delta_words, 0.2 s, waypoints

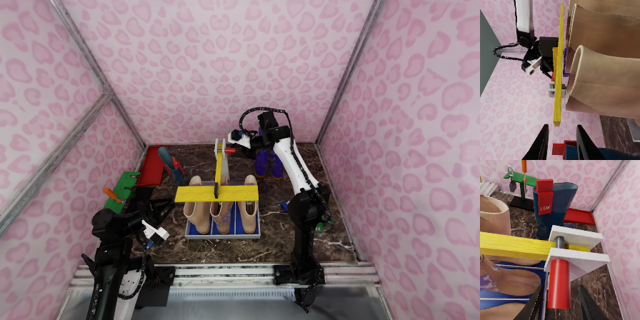R -38 581 521, -86 50 12, -1 -24 97, 40. L -261 604 294, 84 1 54, 2 100 -4, 29. Camera 889, -2 78 63, 100 2 0

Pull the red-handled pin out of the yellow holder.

R left 11 up 7 near 4 tipaway 1 cw 1 close 4 L left 4 up 9 away 8 tipaway 2 ccw 3 tipleft 1 close 1
